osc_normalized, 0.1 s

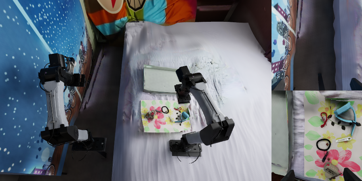R 248 -257 200, 18 -4 -98, -98 -13 -17, 72. L 275 351 311, 49 -1 -87, -1 -100 0, 95. Camera -196 5 981, 53 1 -85, 2 -100 0

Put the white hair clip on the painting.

[0.002, 0.002, 0.000, 0.000, 0.000, 0.000, -0.51, 0.000, 0.000, 0.000, 0.000, 0.000, 0.000, -1.00]
